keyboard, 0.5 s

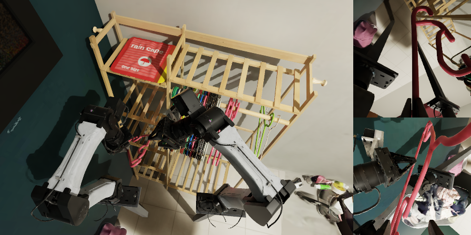R -61 598 267, -75 66 -4, 66 73 -19, 44. L -191 723 289, 16 99 -2, 79 -12 60, 7. Camera 921, 1 86 51, 100 -1 0

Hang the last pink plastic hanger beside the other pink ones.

R> a19 f18 s3 k11 e9 L> x7
